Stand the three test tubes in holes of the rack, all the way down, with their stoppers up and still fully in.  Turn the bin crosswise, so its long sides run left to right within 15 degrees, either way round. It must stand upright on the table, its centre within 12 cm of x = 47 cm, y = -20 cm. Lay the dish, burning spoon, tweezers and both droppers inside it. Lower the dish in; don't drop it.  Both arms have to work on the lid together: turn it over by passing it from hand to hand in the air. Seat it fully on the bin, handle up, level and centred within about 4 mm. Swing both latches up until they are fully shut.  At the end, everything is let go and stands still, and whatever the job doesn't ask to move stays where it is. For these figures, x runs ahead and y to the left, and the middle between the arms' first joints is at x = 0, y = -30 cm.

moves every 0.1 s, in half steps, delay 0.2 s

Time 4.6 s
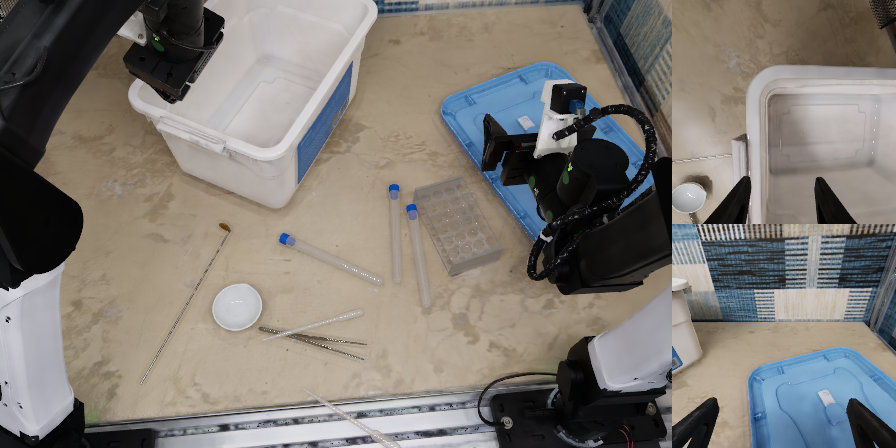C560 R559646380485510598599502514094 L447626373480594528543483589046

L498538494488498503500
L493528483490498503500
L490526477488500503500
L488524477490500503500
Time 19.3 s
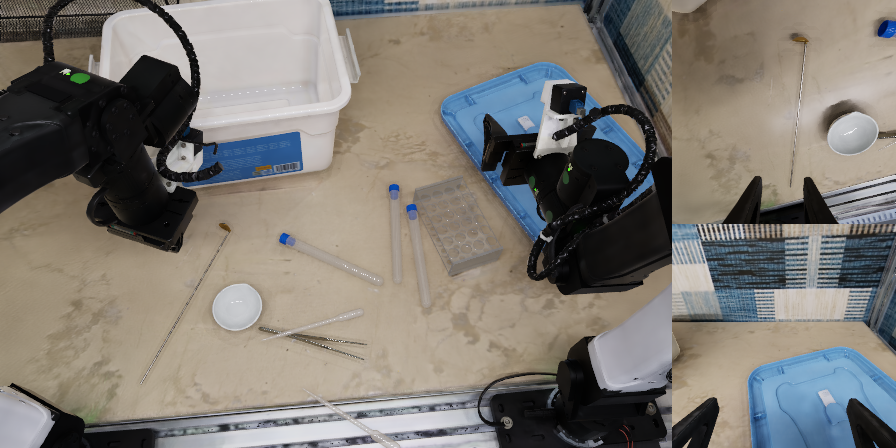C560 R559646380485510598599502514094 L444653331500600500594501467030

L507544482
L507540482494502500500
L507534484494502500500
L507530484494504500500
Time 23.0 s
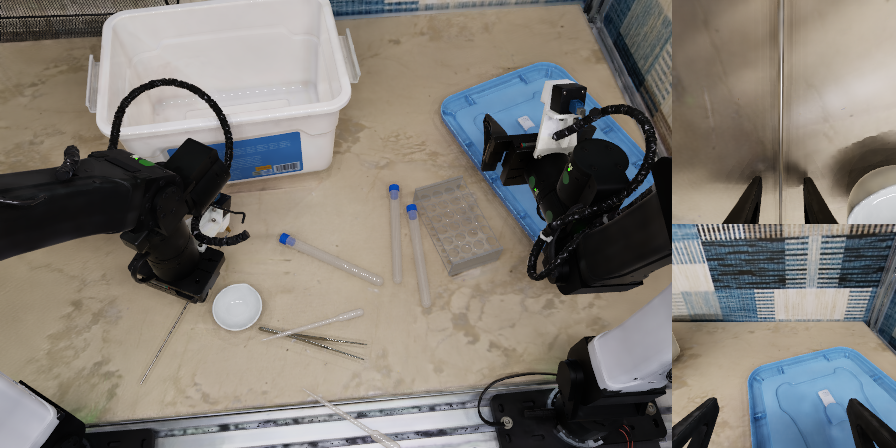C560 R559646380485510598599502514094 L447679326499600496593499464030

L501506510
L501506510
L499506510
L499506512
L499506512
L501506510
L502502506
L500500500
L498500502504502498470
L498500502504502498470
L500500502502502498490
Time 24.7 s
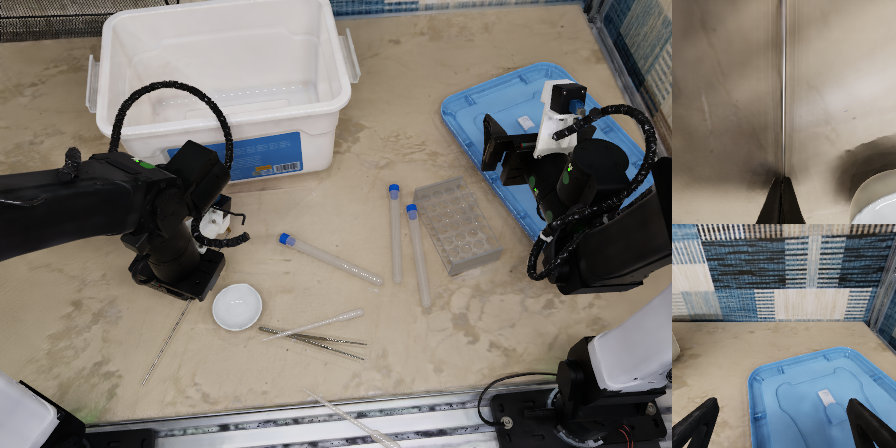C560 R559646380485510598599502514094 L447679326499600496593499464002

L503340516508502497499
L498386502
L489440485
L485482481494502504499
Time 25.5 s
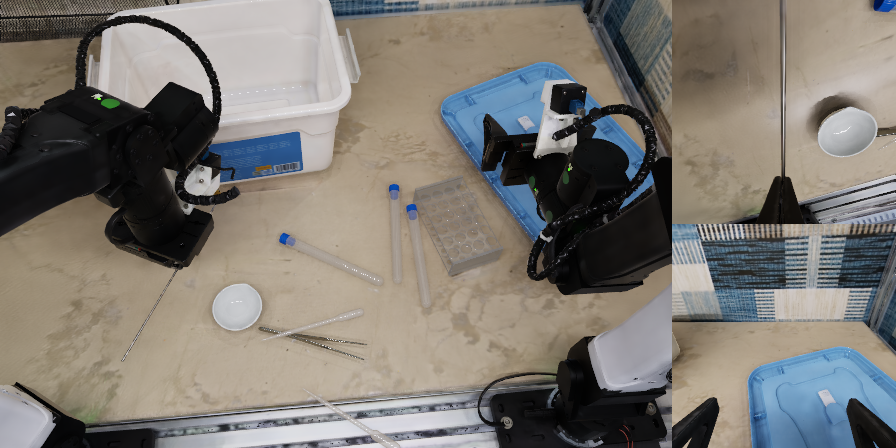C560 R559646380485510598599502514094 L447658327500600496593499464002

L502488506
L502488506
L502490506
L502494506
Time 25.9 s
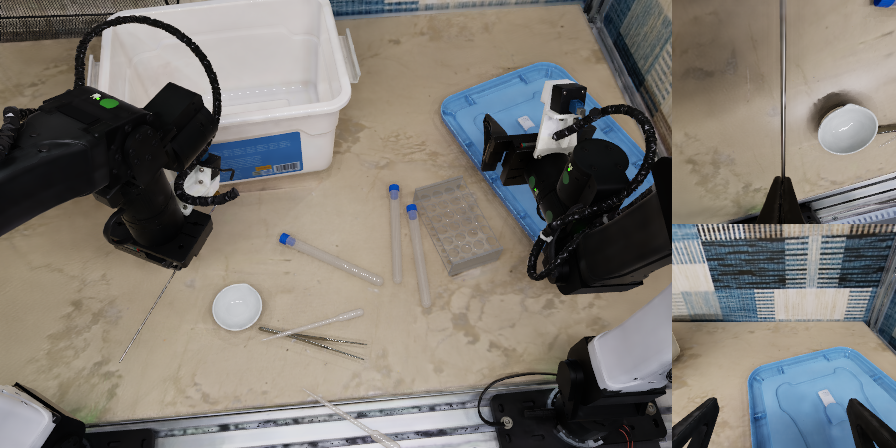C560 R559646380485510598599502514094 L447657327500600496593499463002

hold
hold
hold
hold
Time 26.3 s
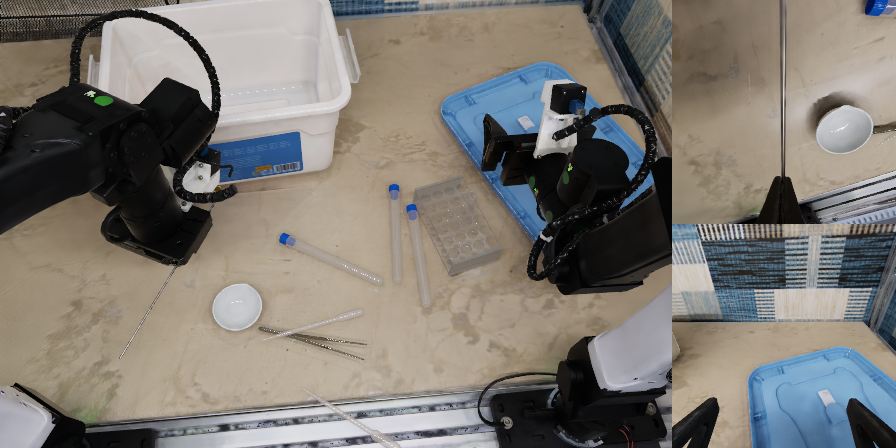C560 R559646380485510598599502514094 L448656328501600498593499462002

L501456512506500498499
L502412522514502497499
L506376532520504495499
L500366530522506498499
L494372532522506502499
L491380535522508506499
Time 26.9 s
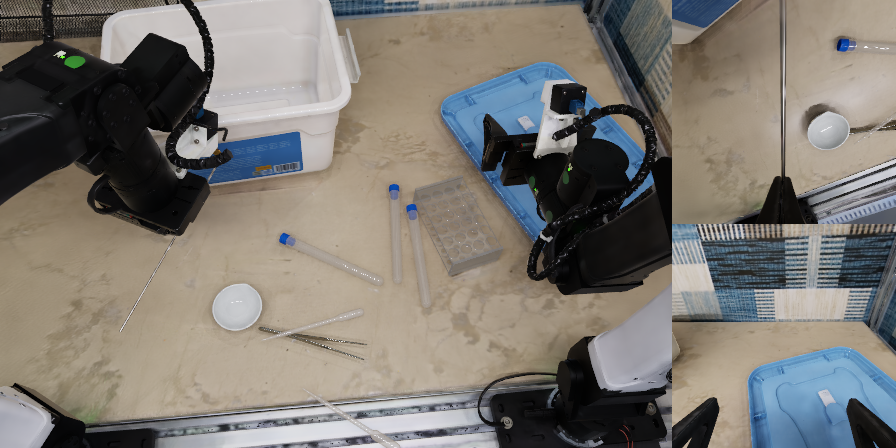C560 R559646380485510598599502514094 L450641333505600507592498461002

L494392554525508510499
L499404570527510512499
L502424590529510516499
L505430605535510517499
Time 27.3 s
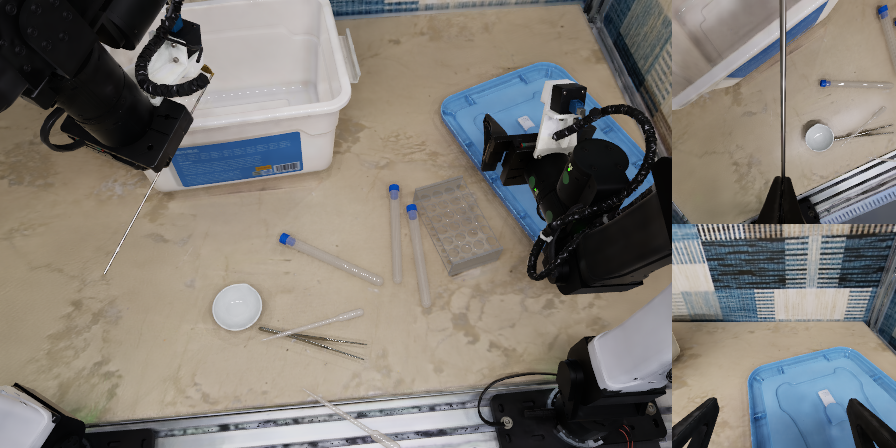C560 R559646380485510598599502514094 L452617341510597524591502458002

L505446605535508518499
L505458601533508516499
L507466599533506516499
L506476581525504512499
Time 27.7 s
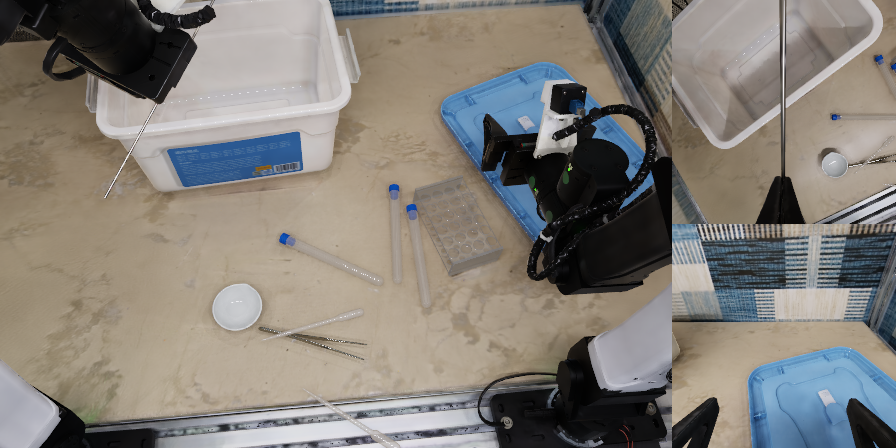C560 R559646380485510598599502514094 L453605355507592540588513454002

L510476587529504510499
L511472595531504510499
L514466609537506511499
L513472593531504508499
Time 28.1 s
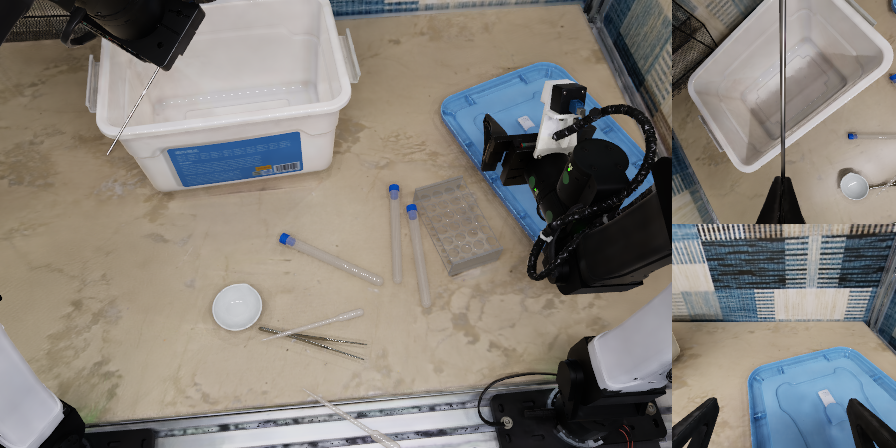C560 R559646380485510598599502514094 L454601364504587549585523453002

L513492595525504510499
L515504599521506512499
L518514614521506514499
L517540601513504515499
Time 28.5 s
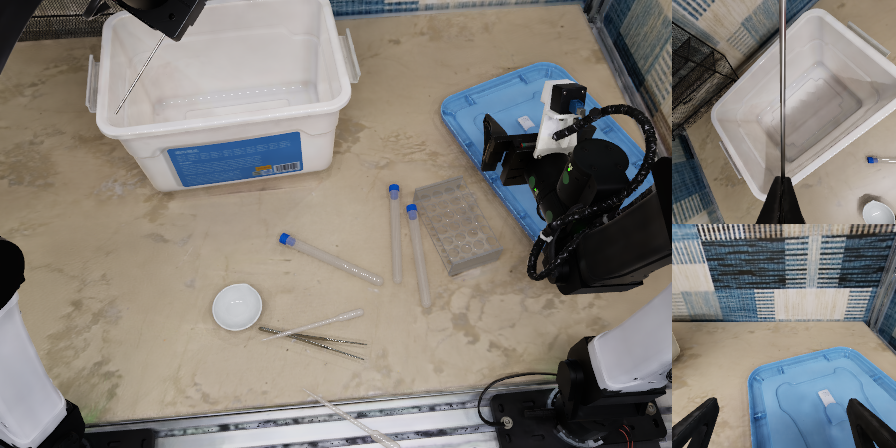C560 R559646380485510598599502514094 L455598375503582557582531452002

L516558585503504516499
L513568573497502516499
L508548559501500512499
L503556546497500512499
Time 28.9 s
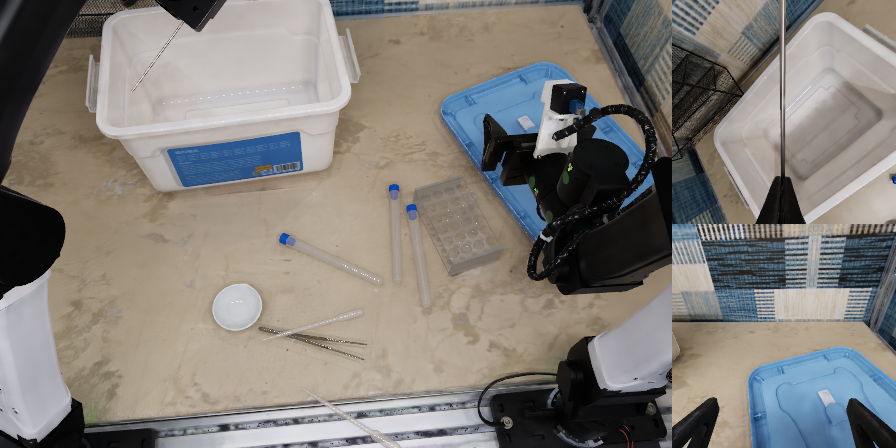C560 R559646380485510598599502514094 L458606387499582557578537449002

L501564538493500512499
L503584542489500513499
L503578540489498511499
L503582536489498511499
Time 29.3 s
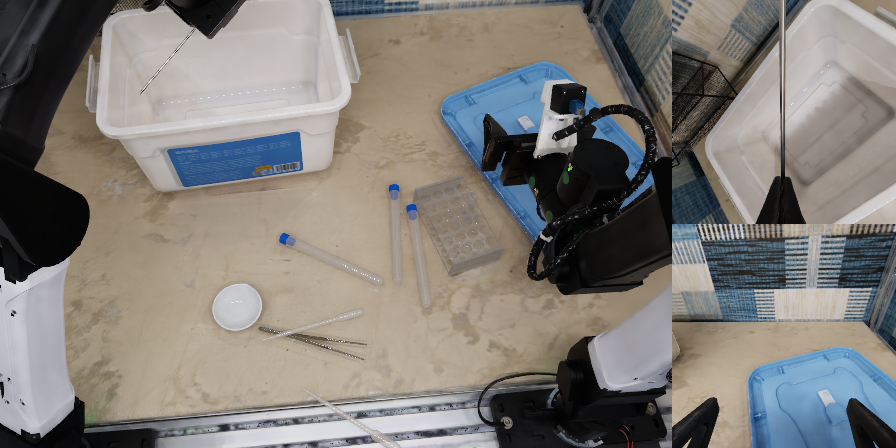C560 R559646380485510598599502514094 L458612390496584554575538446002

L500578532489498511499
L498584530487498511499
L498572528491498509499
L496580524487498509499
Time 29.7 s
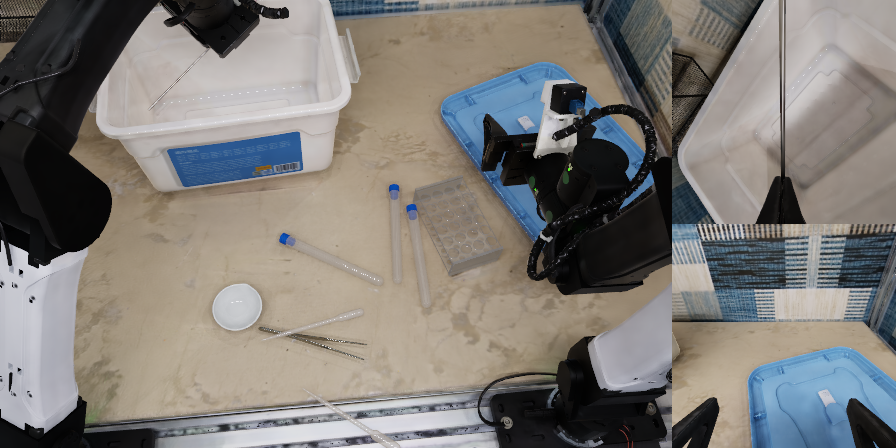C560 R559646380485510598599502514094 L459626394492589545573536442002

L497584520487498509499
L497600520483498511499
L499588518487500509499
L497596516485500509499
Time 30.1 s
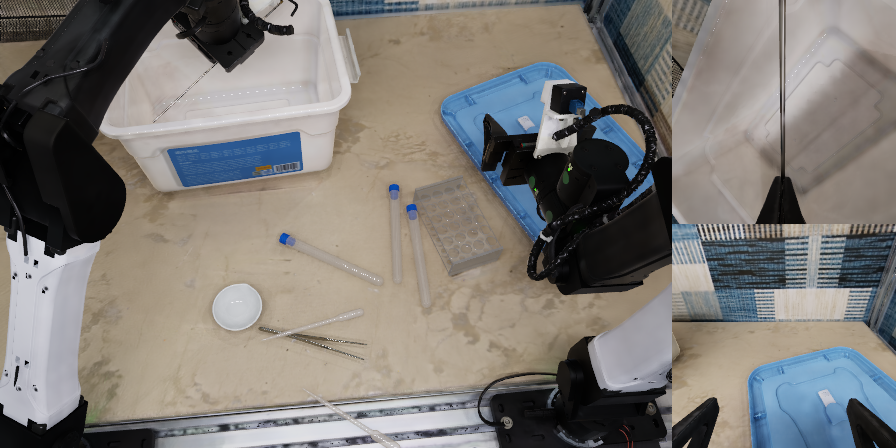C560 R559646380485510598599502514094 L458634395489591539572535440002

L497596514485500509499
L497606518483498509499
L499594516485498507499
L499594514485500507499
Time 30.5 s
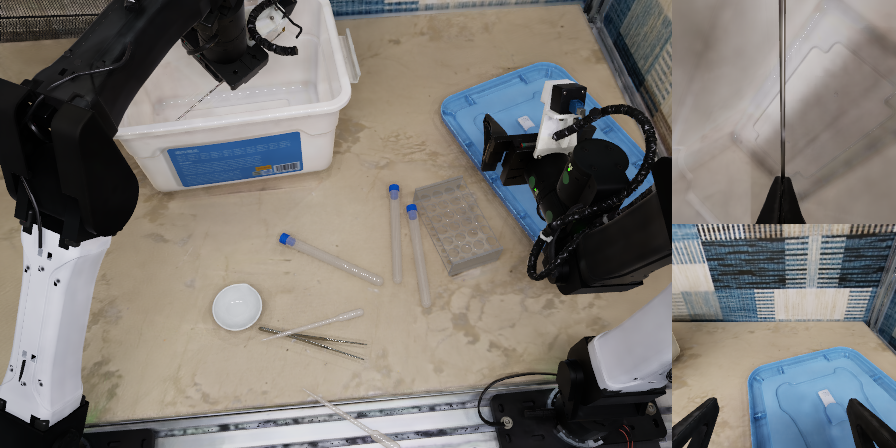C560 R559646380485510598599502514094 L457647396485594531570532436002

L499580512488500505499
L499576514488500503499
L499574512488500503499
L498560504490500503499
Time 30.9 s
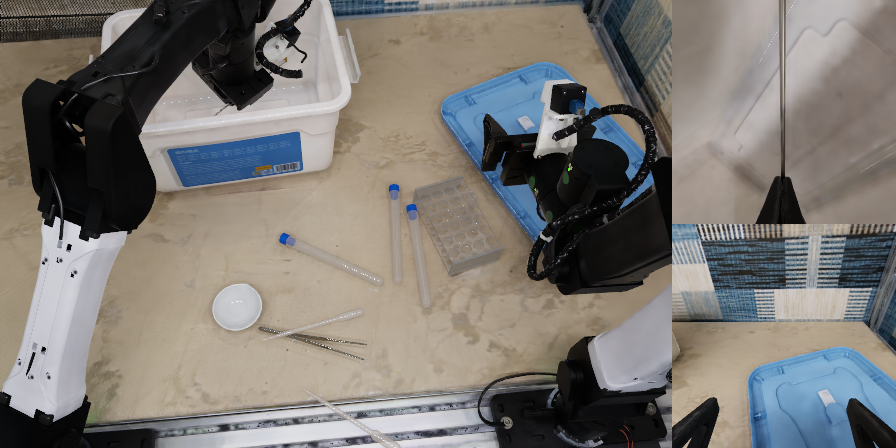C560 R559646380485510598599502514094 L457660397482596523569529434002

L498552500492500503499
L500546500
L500552502
L498556502496498504499
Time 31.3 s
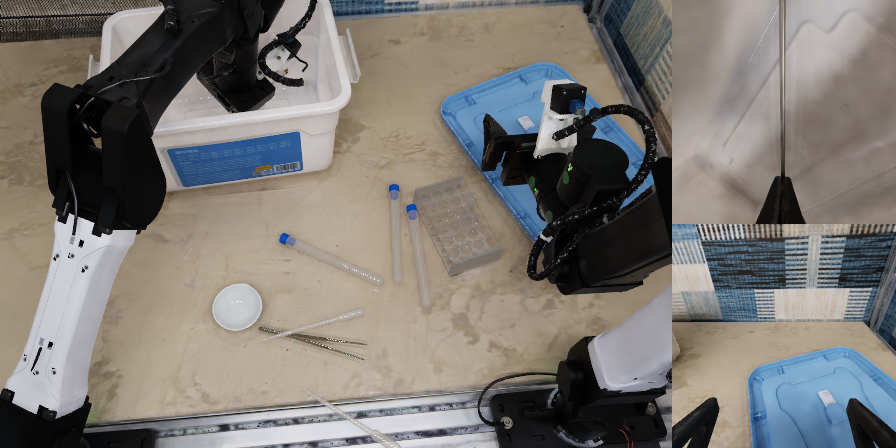C560 R559646380485510598599502514094 L456666398481596519569527433002

L500550504
L500548506
L500552504496500502499
L498554502
